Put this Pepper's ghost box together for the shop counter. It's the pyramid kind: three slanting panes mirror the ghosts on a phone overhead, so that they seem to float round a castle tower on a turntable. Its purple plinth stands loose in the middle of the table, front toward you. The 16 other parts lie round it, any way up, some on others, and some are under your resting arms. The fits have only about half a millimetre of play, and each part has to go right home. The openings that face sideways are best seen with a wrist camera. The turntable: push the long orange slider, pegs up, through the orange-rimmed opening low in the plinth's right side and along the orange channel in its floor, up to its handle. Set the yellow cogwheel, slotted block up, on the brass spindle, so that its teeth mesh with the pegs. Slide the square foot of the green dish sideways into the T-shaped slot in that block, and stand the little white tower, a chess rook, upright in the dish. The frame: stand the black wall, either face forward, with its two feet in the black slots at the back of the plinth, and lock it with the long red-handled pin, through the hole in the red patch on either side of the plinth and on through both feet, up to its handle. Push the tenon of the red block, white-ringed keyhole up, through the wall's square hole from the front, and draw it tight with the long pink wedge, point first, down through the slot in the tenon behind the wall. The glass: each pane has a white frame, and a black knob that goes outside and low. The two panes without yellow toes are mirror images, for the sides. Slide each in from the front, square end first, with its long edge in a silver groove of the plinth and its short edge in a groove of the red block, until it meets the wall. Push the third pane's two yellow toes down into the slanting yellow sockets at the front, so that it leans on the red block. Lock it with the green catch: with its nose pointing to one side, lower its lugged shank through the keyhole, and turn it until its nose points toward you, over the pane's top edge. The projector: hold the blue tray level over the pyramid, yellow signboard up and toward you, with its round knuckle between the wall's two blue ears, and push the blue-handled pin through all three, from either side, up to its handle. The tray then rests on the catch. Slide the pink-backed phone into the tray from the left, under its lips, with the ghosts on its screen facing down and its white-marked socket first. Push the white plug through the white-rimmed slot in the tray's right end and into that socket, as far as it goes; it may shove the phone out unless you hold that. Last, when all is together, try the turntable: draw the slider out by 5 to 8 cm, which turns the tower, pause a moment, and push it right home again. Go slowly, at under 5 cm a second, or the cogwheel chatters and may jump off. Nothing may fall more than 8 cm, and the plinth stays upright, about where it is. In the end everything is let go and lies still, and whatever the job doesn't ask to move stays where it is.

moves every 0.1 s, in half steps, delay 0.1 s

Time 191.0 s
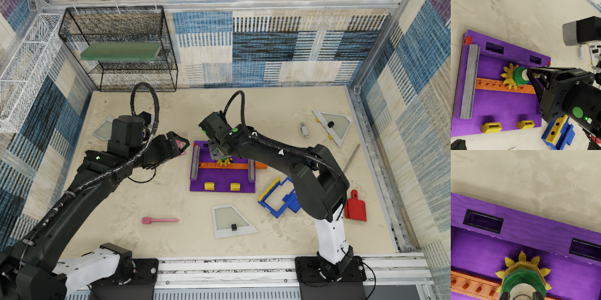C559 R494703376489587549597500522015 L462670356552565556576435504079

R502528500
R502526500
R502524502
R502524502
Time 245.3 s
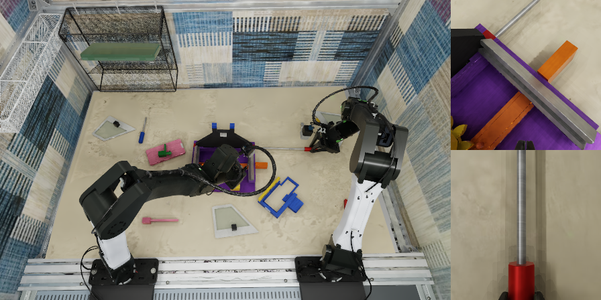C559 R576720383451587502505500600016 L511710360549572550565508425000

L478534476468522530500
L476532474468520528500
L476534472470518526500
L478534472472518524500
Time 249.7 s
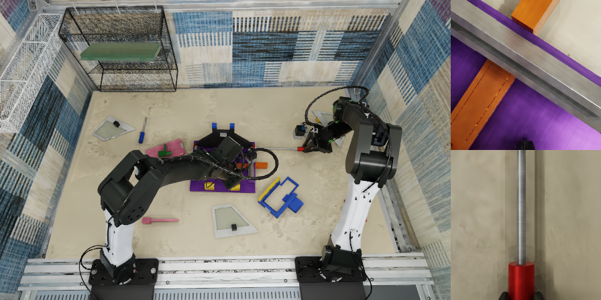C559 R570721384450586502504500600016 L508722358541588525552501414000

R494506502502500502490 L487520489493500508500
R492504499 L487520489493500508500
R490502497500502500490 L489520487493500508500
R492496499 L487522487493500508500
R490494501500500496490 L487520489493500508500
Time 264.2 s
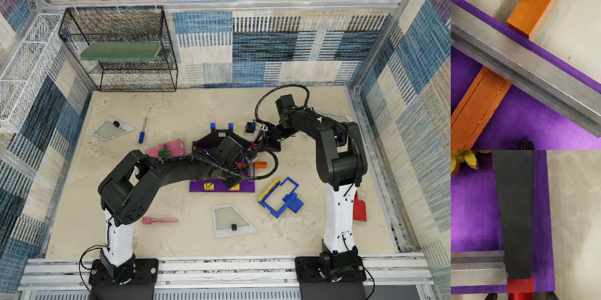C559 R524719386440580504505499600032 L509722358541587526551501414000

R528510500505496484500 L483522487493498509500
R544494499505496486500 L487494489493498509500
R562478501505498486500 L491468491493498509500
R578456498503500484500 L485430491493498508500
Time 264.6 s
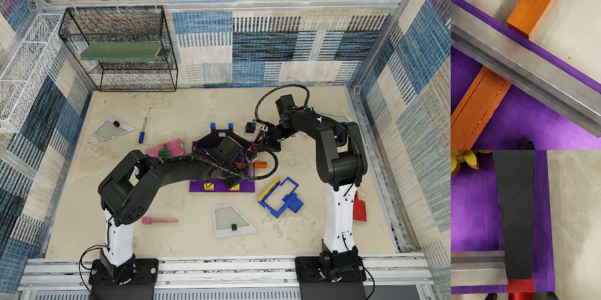C559 R524719386440580504504498600032 L508722358541588525551501414000

R591434497501504484500 L481394490496498506500
R604432498500516480500 L488396499
R611432497498526478500 L501398508509498493500
R615448489492536473500 L513410517515500489500
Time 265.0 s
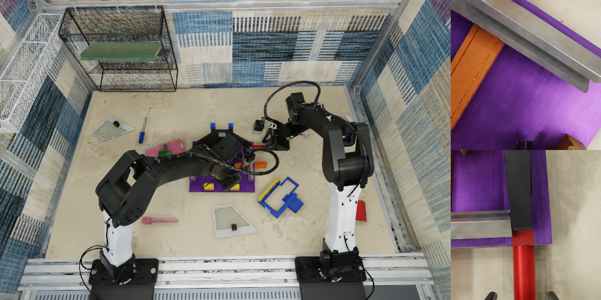C559 R532715385440580504507501600032 L504719354533593517551498414000

R622470480484544469500 L519420520515500487500
R627486468479550466509 L520420524517498485500
R631490464477552464509 L522420526517498485500
R631486462477552464506 L522424526517498485500
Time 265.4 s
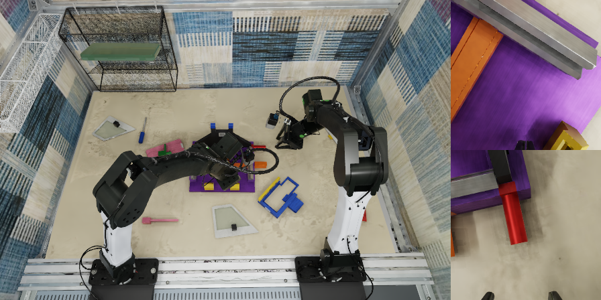C559 R545710384445583509526507596038 L503717353532593517551498414000

R629482462479552464500 L516442521513498489500
R626482456479554466500 L507470513506498494500
R624484450477554466500 L502496504
R623484445477554466500 L498508500
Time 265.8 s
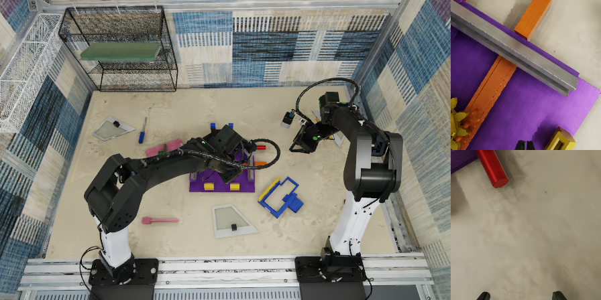C559 R558710381454588513549513586041 L506708356538590523551500414000

R623484443477554466500 L498508498
R619484437477554466500 L498508498
R618484433477554466500 L500508498
R614484429477554466500 L498508498
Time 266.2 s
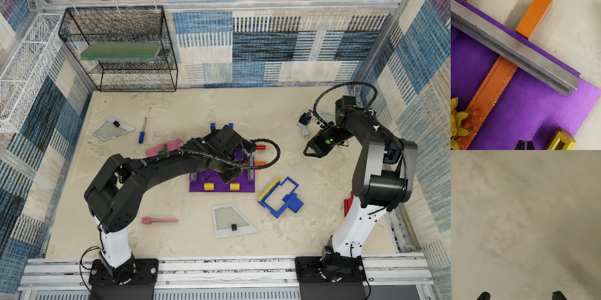C559 R571709376463592514570517569041 L506708356538590523552501414000

R610484424476554468500 L498508498
R608484422474554468500 L498508498
R607484418474554468500 L500508498
R603484416474554468500 L498508498
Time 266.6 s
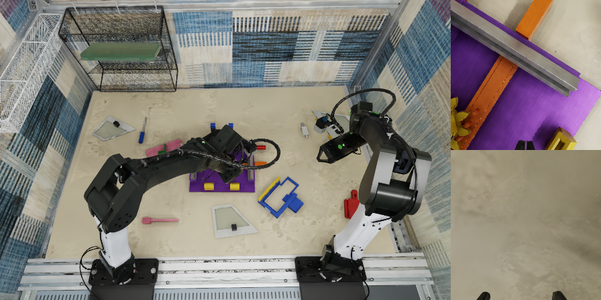C559 R583708369472595514586518548041 L506708356538590523552501414000

R597484409474554468500 L498508498
R594482407474554468500 L498508500
R592482405474554468500 L498508498
R574484424478540470500 L500506498
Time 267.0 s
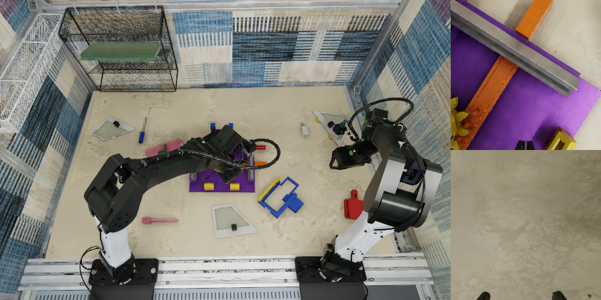C559 R592708360481597512596516522041 L506708356538590523552500415000

R568484425478536472500 L500506498
R564486427480534472500 L500506498
R564486423480534474500
R557484432482526475500
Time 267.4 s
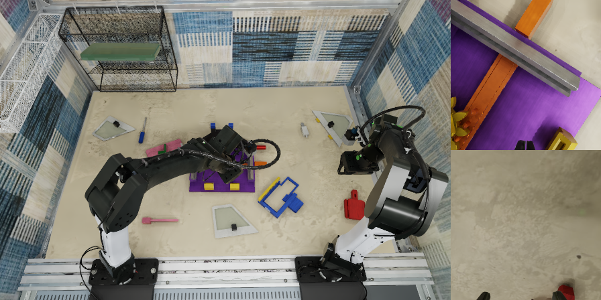C559 R598707353486599509599513504041 L506709356537590523552500415000

R551482438482522475500
R547484439482518476500
R547484439482518476500
R547484439484518477500
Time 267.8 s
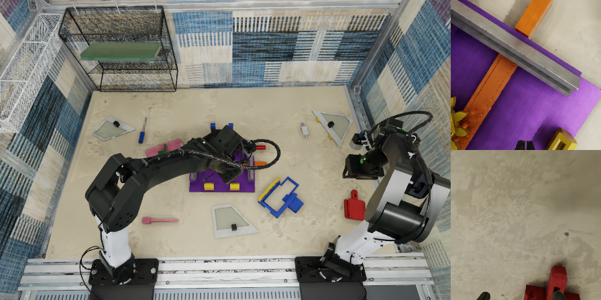C559 R601707350490599507599511494041 L506709356537590523552500415000

R545484441484516477500
R545484441484516479500
R545484443484516479500
R542484447484514479500
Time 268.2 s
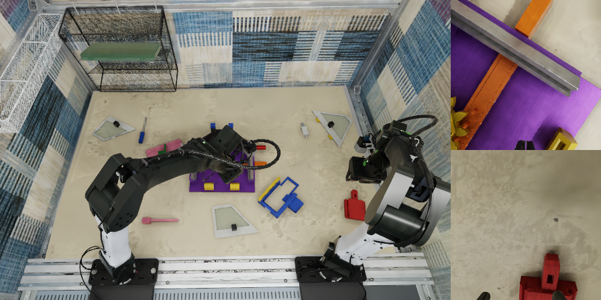C559 R603707347492599506599509487041 L506709356537590523552500415000

R536484451486510479500
R534484455486506479500
R534484456485504481500
R533484458487504481500
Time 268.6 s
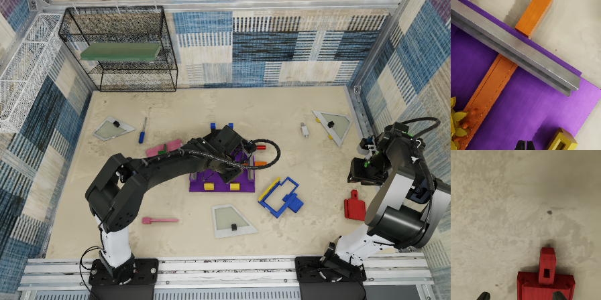C559 R604707345493600505598508483041 L506709356537590523552500415000

R533484460487504481500
R531486464487502481500
R524492472489500485500
R518498481491500489500
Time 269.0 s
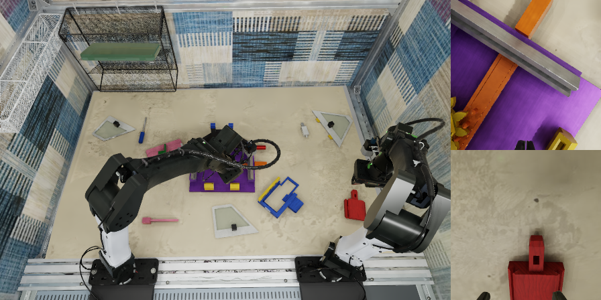C559 R606705342497600503598504481041 L506709356537590523552500415000

R513500489493500491500
R508500495496498494500
R504500500
hold
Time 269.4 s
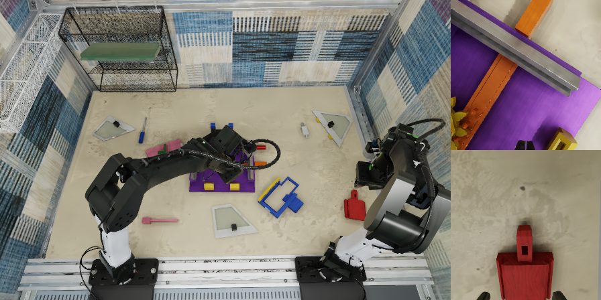C559 R608705340500600500598500480041 L506709356537590523552500415000

R500500504
R498500504
R498500504
R498500504
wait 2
R500528504
R502554504
R502552504
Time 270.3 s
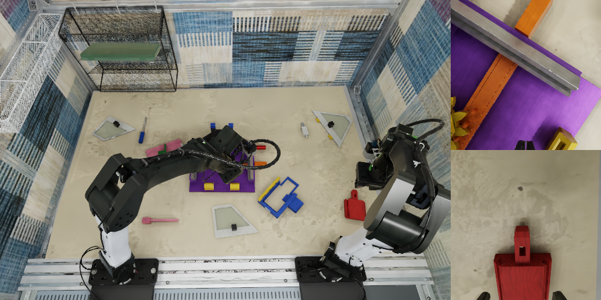C559 R608706340501600499598499481041 L506709356537590523552500415000

R503554508
R505552514
R503556510500500502500
R501550508
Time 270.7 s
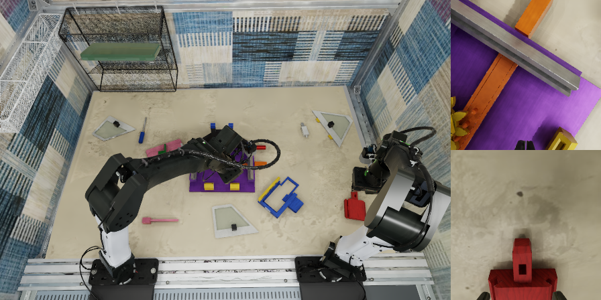C559 R608713339502600500598498481041 L506709356537590523552500415000

R501542510
R501536508
R500534506
R498532504
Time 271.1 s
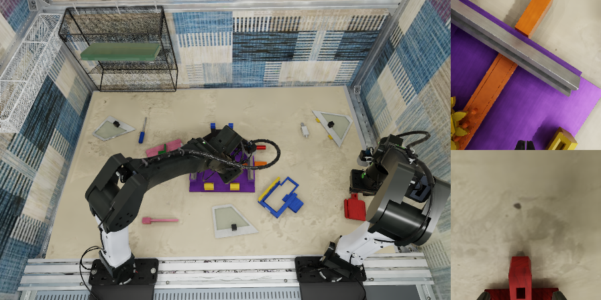C559 R608718340502600500598498481041 L506709356537590523552500415000

R498530502
R498530502
R496530502
R496526500
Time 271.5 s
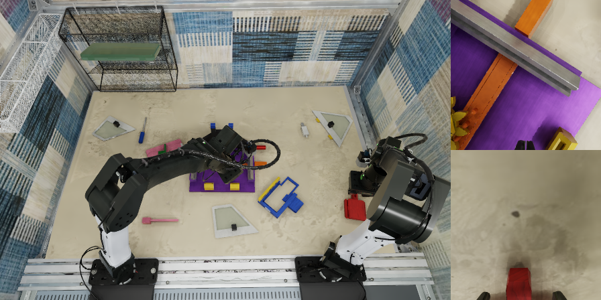C559 R609721340502600501598498481041 L506709356537590523552500415000

R496520500
R496516500
R496516500
R494516500
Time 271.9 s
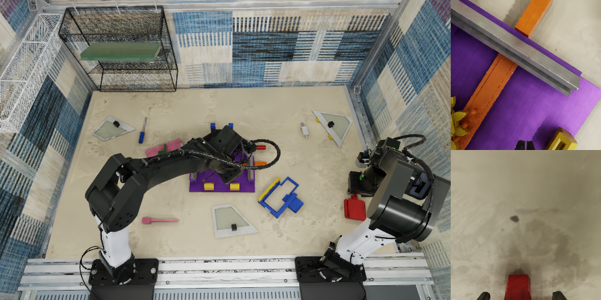C559 R609722341502600501598498481041 L506709356537590523552500415000

R494516498
R494512498
R496506500
R496502502
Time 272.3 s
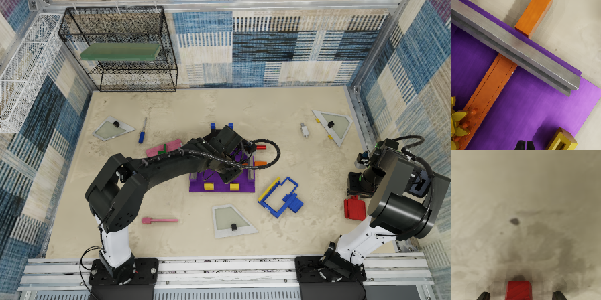C559 R609723340501600500598499481041 L506709356537590523552500415000

hold
hold
hold
hold
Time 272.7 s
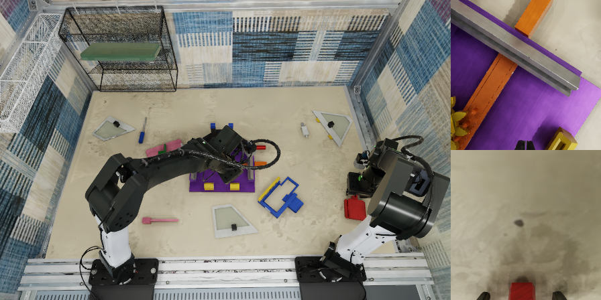C559 R608724340501600500598499481041 L506709356537590523552500415000

hold
R500500500500500500460
R500500500500500500460
R500500500500500500480
R500500500500500500485
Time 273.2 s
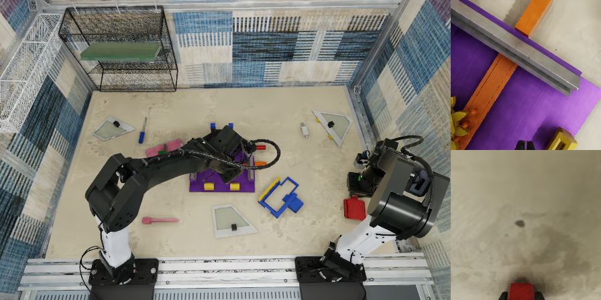C559 R608724341501600500598499481016 L506709356537590523552500415000

R500500500500500500485
R500500500500500500485
L508498499502490494540
L516494497505480488540
L524486500508470481540
L536466503510462471540
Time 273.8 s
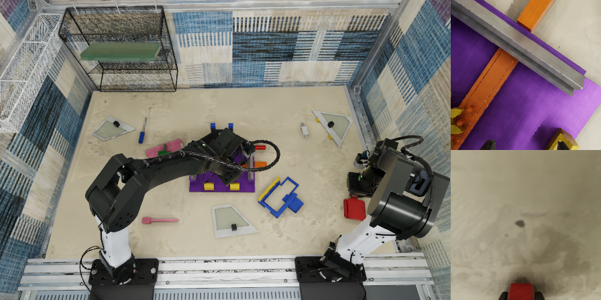C559 R608724341501600500598499481016 L506711355536590524556499417043

L541446509515458463539
L545430516517454457520
L545420518516454453500
L543420515516454451500
